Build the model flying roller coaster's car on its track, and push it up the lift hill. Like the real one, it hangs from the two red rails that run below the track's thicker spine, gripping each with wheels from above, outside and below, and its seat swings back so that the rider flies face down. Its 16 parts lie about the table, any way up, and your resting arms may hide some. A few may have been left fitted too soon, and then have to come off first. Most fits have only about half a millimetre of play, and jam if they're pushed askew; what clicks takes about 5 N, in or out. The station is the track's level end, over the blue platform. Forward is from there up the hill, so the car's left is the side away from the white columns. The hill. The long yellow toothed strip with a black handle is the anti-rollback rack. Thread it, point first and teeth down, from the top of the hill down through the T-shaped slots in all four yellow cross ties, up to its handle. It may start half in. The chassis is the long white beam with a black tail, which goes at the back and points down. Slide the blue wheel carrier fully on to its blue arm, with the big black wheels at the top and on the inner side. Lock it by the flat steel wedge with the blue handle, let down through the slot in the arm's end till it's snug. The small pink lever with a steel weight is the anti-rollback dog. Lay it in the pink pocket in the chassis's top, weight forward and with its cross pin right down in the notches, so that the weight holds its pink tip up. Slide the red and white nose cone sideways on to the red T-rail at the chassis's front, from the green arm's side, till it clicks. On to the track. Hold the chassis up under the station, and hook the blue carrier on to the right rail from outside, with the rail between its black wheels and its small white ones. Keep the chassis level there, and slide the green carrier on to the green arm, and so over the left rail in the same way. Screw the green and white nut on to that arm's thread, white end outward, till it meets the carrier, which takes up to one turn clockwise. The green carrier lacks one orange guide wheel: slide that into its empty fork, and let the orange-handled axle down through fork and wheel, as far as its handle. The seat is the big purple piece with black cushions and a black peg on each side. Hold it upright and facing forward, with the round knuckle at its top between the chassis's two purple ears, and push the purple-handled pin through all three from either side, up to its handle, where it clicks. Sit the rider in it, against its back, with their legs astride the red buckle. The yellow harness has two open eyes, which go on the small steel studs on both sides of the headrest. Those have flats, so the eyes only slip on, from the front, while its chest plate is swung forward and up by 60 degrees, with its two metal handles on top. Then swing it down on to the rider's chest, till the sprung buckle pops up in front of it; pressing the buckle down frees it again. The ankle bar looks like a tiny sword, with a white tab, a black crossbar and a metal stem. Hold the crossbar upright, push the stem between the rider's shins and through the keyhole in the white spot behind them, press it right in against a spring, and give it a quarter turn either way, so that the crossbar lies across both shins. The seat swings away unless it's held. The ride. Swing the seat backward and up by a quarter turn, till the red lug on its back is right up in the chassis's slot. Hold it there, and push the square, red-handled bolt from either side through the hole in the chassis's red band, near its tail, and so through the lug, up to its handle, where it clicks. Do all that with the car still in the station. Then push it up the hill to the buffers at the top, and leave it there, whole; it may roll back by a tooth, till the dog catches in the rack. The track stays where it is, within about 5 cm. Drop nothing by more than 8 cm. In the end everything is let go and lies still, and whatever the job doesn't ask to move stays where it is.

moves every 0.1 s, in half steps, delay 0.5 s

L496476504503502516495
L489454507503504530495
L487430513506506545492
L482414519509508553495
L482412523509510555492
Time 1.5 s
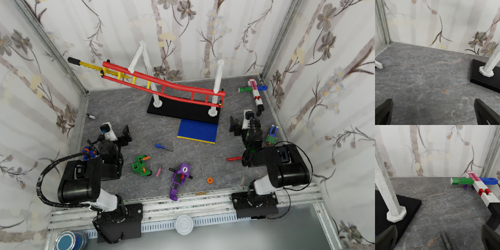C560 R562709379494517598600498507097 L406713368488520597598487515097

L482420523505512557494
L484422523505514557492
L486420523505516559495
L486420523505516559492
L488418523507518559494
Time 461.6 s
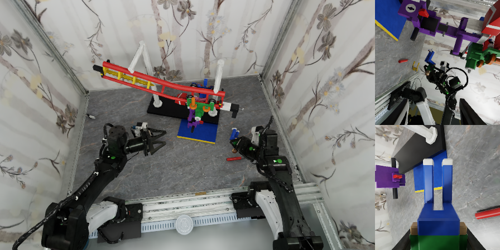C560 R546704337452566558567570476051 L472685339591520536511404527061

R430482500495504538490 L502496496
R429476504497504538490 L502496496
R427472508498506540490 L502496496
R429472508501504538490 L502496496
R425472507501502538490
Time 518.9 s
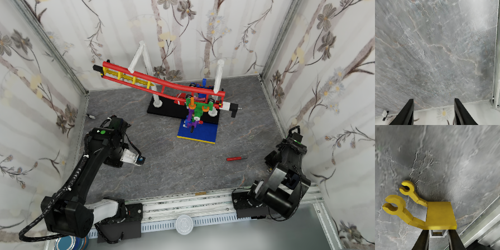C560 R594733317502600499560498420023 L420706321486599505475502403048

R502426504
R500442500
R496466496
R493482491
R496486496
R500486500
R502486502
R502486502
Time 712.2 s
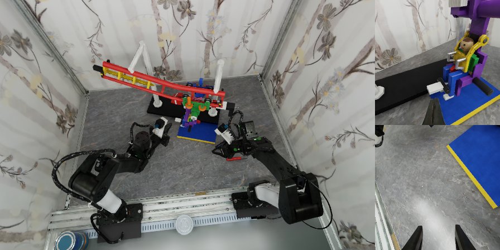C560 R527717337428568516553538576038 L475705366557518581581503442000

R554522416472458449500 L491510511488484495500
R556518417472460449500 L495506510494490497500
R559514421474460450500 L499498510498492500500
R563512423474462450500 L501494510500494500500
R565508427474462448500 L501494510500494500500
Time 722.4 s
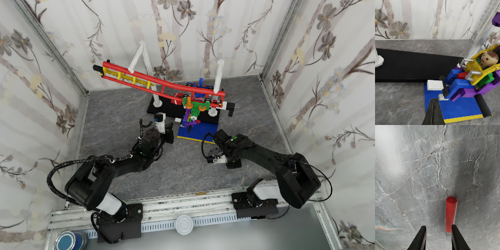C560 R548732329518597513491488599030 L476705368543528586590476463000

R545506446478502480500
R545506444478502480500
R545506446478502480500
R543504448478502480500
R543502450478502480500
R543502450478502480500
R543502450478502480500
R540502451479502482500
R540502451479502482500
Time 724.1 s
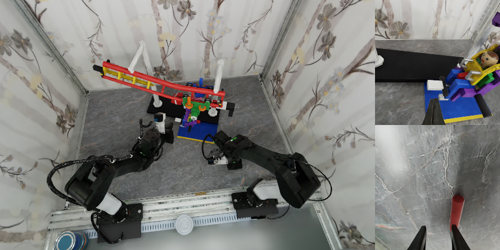C560 R550733327521597511491491599030 L476705368543528586590476463000

R532500461483500486500
R531502469485500485500
R530504479487500485500
R530504479487500485500
R527502484489498487500
R525500488491498487500
R525500490491498487500
R525504490491498489500
R525506492489498489500
R525508492489498489500
R525506486489498489500
R524502482489498491500
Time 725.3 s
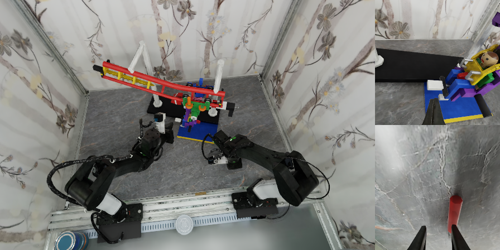C560 R550734329523597512491490599030 L476705368543528586590476463000

R524498478489498491500
R524498474487498489500
R525498472487498489500
R525498472487500489500
R525498472487500489500
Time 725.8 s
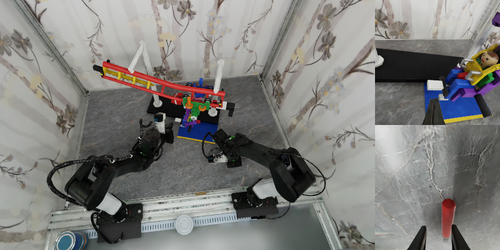C560 R551736331523596513491489599030 L476705368543528586590476463000

R525498472487500489500
R525498472487500489500
R525498472487500489500
R523498472487500491500
R520498474487500491500
R516500479491500493500
R514500483492498495500
R511500485492498495500
R511500485492498495500
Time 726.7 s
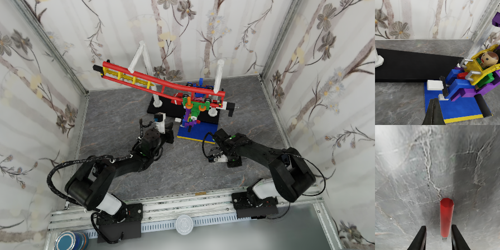C560 R551736331524596513490489599030 L476705368543528586590476463000

R511500485492500495500
R511500485492500495500
R511500485492500495500
R511500485492500495500
R511500485492500495500
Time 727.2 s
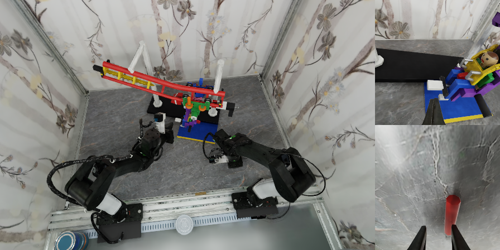C560 R552736330525596511490491599030 L476705368543528586590476463000

R511500485492500495500
R509500487494500495500
R505500490
R503500494
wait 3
R493500505502498502500
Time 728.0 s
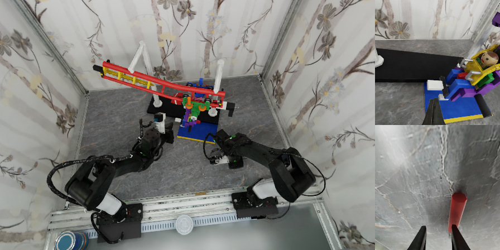C560 R553736329527596509490494599030 L476705368543528586590476463000

R489498513506498505500
R489498513506500505500
R484498519507500507500
R482496524509500509500
R478496526511498509500
R475496528511498511500
R473494530513498511500
R473492532513498511500
R475492528511498511500
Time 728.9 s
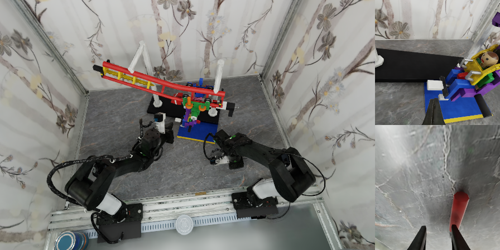C560 R553736329527596509490494599030 L476705368543528586590476463000

R478492524509498509500
R480492520507498509500
R482492521507498509500
R482494519507498509500
R482494519507498509500
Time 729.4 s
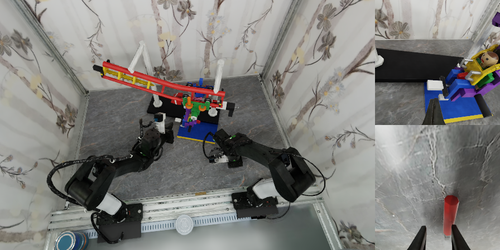C560 R552736331525596512490490599030 L476705368543528586590476463000

R482494517507498509500
R482494517505498507500
R483494515505498507500
R483494515505498507500
R485492515505500507500
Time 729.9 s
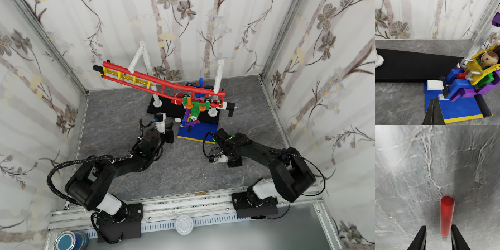C560 R552736332524596513490489599030 L476705368543528586590476463000

R485492515505500507500
R484492517505500507500
R485494515505500507500
R485494515505500507500
R485494515505500507500
R485494515505500507500
R485494515505500507500
R487494513505500507500
R489496509503500506500
R493498505
R496498504
R494498501
R494498501
R494498501
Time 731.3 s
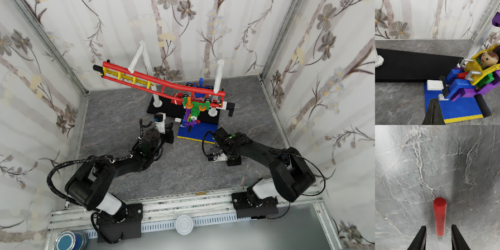C560 R550735333522596515490487599030 L476705368543528586590476463000

R496504502
R498510504
R498510502
R500516500
R504520496
R505520492
R509524491
R509524491
R507522491
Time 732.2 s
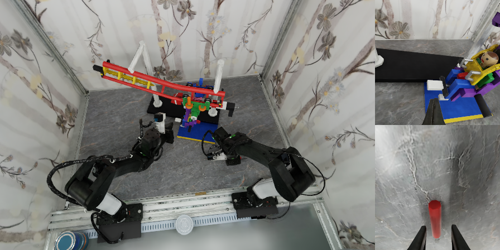C560 R549735335521596517490485598029 L476705368543528586590476463000

R507516491
R505512492
R505512490
R507512489
R507510489
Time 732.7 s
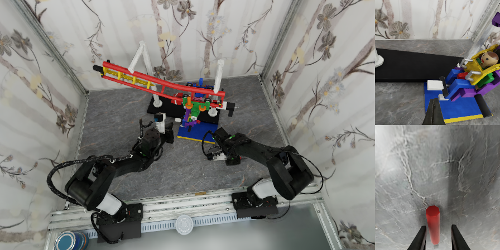C560 R550738335521596517490485598030 L476705368543528586590476463000

R507510487
R507510487
R507510487
R507510487
R507510487
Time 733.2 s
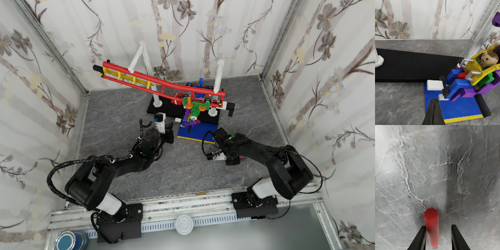C560 R550738336521596518490484598029 L476705368543528586590476463000

R505508490
R503504494
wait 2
R500502500500500500477
R500502500500500500477
R500502500500500500490
R500502500500500500493
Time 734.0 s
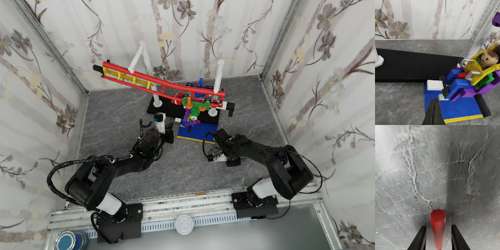C560 R550739334521596516490486598030 L476705368543528586590476463000

R500502500500500500493
R500502500500500500493
hold
hold
hold
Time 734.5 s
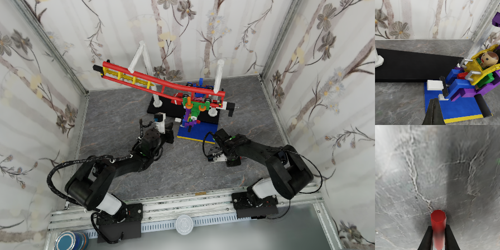C560 R550739334521597516490486598015 L476705368543528586590476463000

hold
R500484500
R500466500
R500448500
R500432502
R498442504
R502460500
R504478496
R502480498
R500480502
R500480504
R497480506
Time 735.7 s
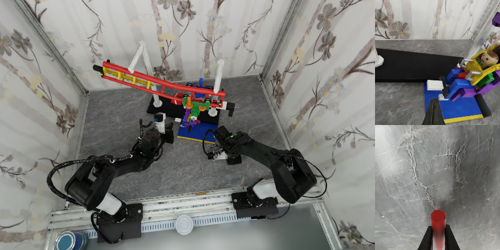C560 R550733334520597516490486598015 L476705368543528586590476463000

R497480506
R497480506
R497480506
R497480506
R497480506
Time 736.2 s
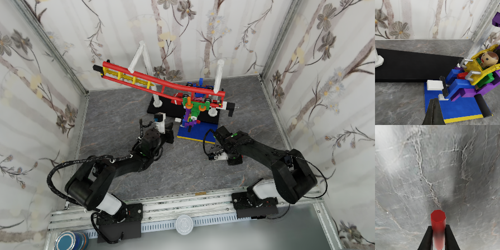C560 R551733333521597515490487599015 L476705368543528586590476463000

R497482506
R498486504
R500494500
hold
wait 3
R492488499505502514490 L511502509
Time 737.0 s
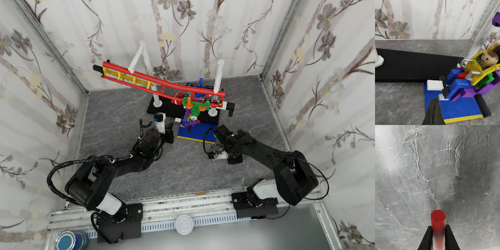C560 R550731334521597516490486599015 L476705368543528586590476463000

R484476497510504529490 L521506518500500498500
R478466494515506539490 L530506527502500496500
R475468490514504543490 L534498529505498494500
R471478487510502543490 L533488533507498493500
R467480491510500543490 L531482537509496491500
R462478497512496545490 L529482541509496493500
R458474502516494546490 L527486540507496495500
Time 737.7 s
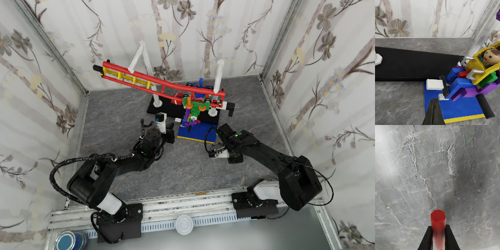C560 R549727335513597520493481598015 L477707369543530585590477463000

R455470510520494546490 L518486528504496496500
R453466514524492546490 L509486517504496496500
R452462518526490546490 L503490506
R452456522528488547490 L501492506
R452450526530486545490 L501492506
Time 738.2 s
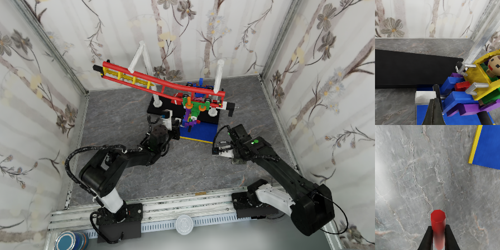C560 R546718333485594532503468595015 L484709376544529585589475462000

R451446528534484543490 L501492506
R454442526537482541490 L501492506
R456436526539482540490 L501492506
R457430528541480538490 L502492504
R458426526543480538490 L502494502
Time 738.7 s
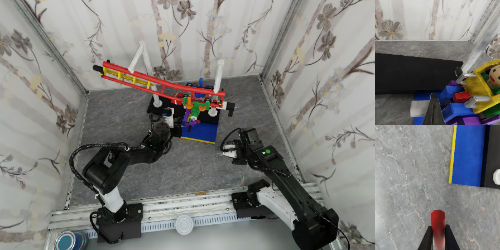C560 R541710335462581545510456589015 L485708377544528586589475462000

R462424525545478534490 L500496502
R464422521547478532490
R468418519550476528490
R471416515552476527490
R475416512554476525490
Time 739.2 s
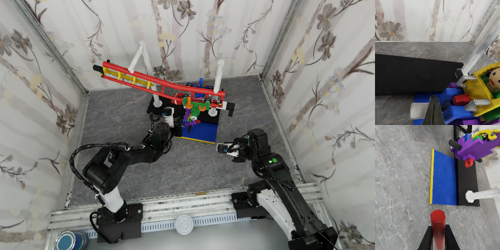C560 R536699338443559557516440578015 L485708378543527586589475463000

R475416506556474523490
R480416500557474519490
R480416496559474515490
R483418490559474511490
R485424485559474509490
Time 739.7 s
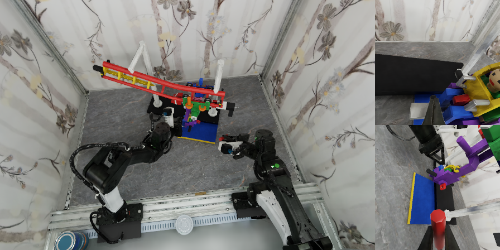C560 R532688340430535562519425563015 L485708378543527586589475463000

R488428479560476505490
R490434475560476503490
R492450479548482502490
R494458479544484500490
R494464479540486500490
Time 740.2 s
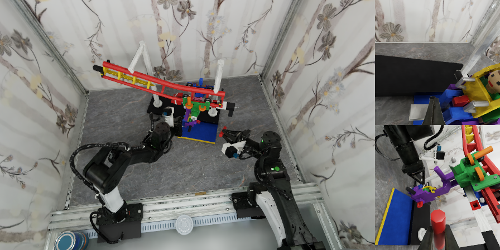C560 R531676339420511559519411542015 L485707378543526586589475463000

R496466480538486497490
R495474484532490499490
R497478484530490499490
R497484484528492496490
R499484484528492496490
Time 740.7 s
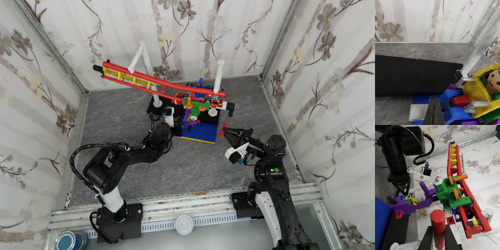C560 R530668336415496552517404520015 L485707378543526586589475463000

R499482484530492497490
R499486486524494496490
R499492490518496498490
R498496496512498499490
R500498498510500501490
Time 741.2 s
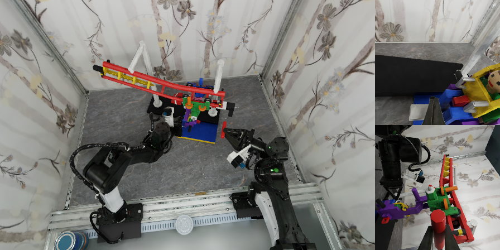C560 R529664333412491546514401507015 L485707378543526586589475463000

R500500500508500501490
R500502500506500501490
hold
hold
hold
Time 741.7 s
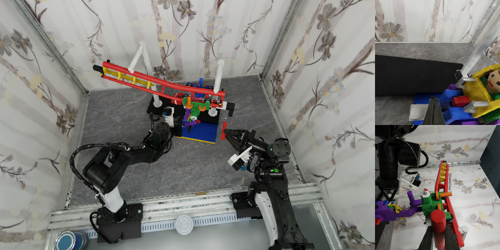C560 R529663331410488542513401499015 L485707378543526586589475463000

L514502495
L527502492
L539504489496500496500
L545504486495502492500
L543506488493500485500
L541510488494500481500
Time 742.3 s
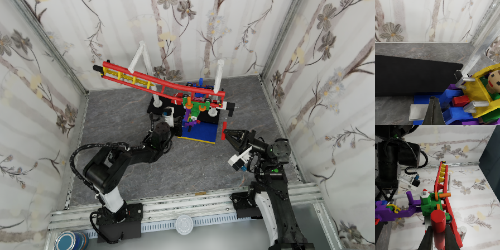C560 R529663331410488542512401497015 L485707378543526586590475463000

R502502504 L541510488492500477500
R502502504 L543506486492502475500
L547498486494502471500
L549494486495502469500
L545496486493502465500
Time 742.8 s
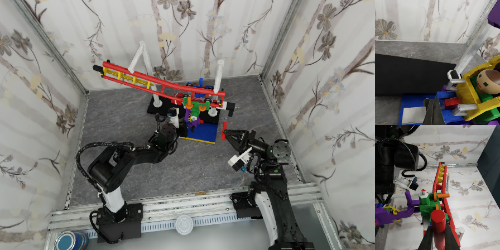C560 R529663331410486542512401495015 L493708377544526586588469464000

L541494488491502461500
L539492487492502457500
L541490488492502457500
L545486486492502455500
L545482486492504455500
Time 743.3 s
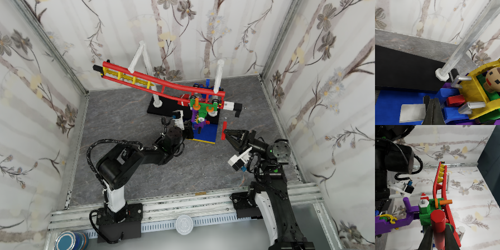C560 R529663331410487542513401496014 L500710375548523585583456465000

L546478484492504455500
L544476484492504455500
L546474484492504455500
L546470484494504453500
L546468484494506453500
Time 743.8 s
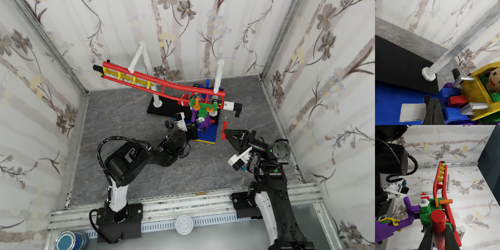C560 R529663331410487542513401496014 L506711374551517584571436470000

L544466484494506453500
L542462484494506453500
L542460484494506453500
L542456484494506451500
L542452484494506451500
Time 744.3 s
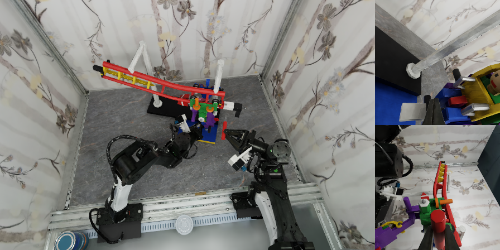C560 R529663331410487542513401496014 L514709372553508584551418476000

L538450483494506451500
L536448483494506451500
L534446483496506451500
L533442485496504449500
L525448486499504462500
